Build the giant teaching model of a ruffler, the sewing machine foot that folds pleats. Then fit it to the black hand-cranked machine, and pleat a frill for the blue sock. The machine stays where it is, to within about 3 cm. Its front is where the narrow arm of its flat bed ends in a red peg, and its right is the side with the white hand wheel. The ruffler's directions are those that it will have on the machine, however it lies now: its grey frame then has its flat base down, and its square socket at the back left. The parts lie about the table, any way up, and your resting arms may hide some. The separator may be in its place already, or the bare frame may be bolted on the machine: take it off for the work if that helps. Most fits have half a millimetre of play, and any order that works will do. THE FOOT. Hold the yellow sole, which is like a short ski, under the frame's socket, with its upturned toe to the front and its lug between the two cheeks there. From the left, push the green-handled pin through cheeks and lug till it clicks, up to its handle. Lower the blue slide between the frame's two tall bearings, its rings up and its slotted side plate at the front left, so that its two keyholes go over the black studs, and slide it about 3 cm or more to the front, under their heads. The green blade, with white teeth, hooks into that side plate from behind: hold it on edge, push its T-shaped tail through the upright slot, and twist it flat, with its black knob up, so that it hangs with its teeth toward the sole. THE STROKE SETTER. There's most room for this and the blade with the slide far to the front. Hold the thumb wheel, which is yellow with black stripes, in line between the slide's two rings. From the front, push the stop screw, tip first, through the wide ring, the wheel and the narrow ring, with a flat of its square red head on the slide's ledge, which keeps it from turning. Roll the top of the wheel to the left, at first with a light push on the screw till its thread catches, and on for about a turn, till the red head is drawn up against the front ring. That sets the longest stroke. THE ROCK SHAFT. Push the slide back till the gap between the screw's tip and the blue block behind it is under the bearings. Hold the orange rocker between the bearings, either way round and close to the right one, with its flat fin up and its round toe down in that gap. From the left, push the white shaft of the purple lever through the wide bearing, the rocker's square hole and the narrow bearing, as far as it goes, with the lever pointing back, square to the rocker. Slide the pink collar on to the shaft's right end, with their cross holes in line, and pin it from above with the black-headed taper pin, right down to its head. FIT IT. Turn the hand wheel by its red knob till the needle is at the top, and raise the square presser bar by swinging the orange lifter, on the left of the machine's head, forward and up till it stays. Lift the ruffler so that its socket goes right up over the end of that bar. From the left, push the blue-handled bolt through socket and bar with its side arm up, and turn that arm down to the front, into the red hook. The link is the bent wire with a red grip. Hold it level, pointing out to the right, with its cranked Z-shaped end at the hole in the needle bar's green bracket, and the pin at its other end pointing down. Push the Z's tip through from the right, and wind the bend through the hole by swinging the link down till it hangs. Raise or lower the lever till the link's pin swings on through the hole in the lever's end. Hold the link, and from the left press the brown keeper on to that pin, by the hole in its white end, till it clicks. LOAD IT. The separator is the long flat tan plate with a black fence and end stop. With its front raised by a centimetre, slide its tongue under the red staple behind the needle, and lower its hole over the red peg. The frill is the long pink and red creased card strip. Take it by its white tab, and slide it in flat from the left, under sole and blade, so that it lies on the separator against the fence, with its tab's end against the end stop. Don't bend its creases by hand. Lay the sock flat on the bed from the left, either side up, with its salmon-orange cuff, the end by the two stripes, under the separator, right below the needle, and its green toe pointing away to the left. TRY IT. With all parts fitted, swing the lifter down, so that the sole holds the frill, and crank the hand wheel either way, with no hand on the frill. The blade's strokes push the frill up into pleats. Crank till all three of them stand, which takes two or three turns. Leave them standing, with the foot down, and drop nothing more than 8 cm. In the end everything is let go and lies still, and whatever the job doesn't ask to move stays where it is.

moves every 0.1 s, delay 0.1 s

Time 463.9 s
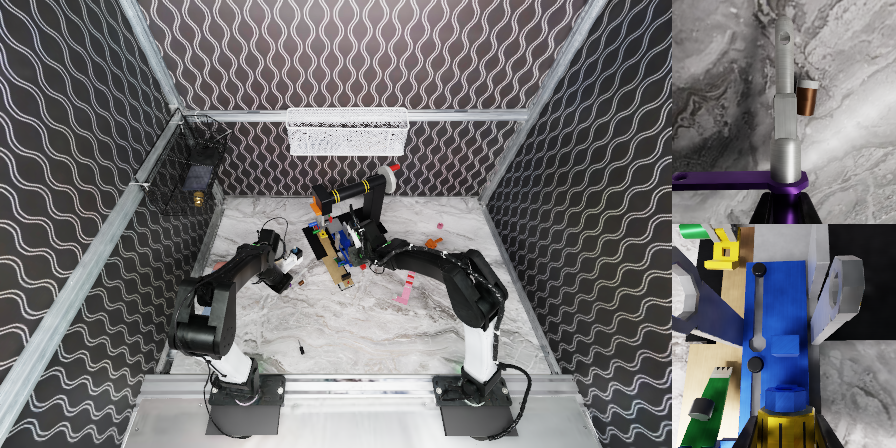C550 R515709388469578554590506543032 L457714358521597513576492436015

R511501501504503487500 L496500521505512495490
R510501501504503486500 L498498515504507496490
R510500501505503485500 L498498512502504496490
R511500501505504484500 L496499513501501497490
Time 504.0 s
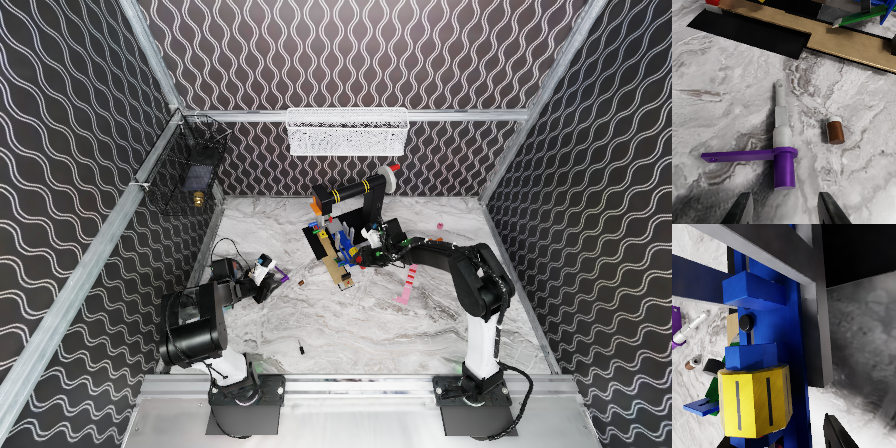C550 R518713382434571523575559530045 L449713363561557555570492429040

R495465524515502504500
R492474518512500504500
R490485509507498503500
R492497500502498501500
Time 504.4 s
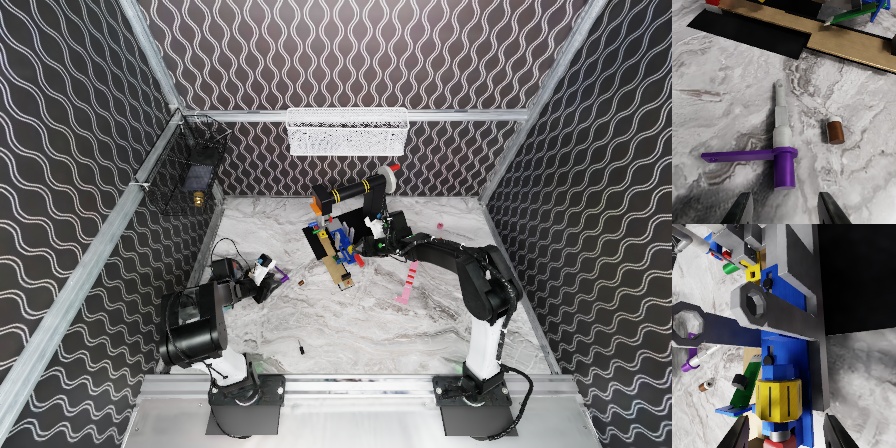C550 R519704389433565535574557535045 L449713363561557555570492429040

R496503495
R497505495
R498505495
R498505496
R498505496
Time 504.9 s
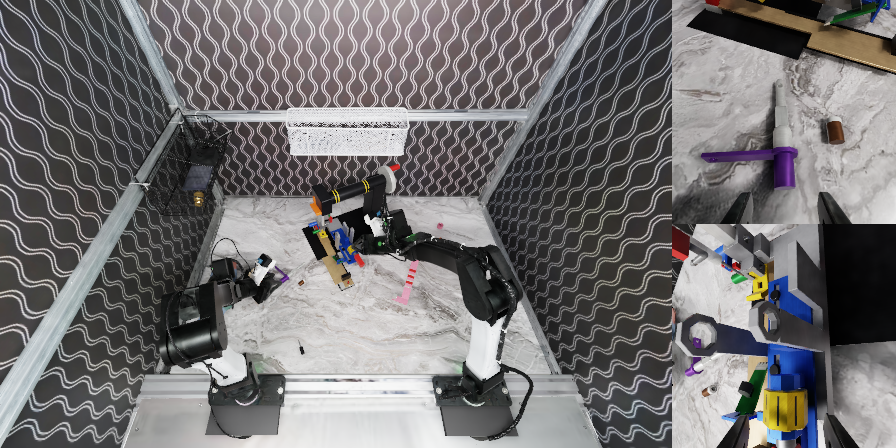C550 R518703390433564536574557536045 L449713363561557555570492429040

R499504496
R499504497
R500504497
R501504498
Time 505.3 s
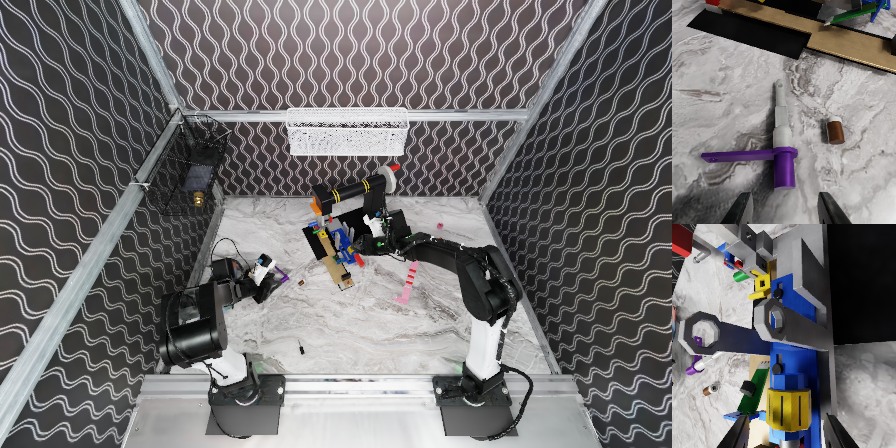C550 R517703390432564536574557537045 L449713363561557555570492429040

R501504498
R500504498
R500503499
R500503499
R500503499
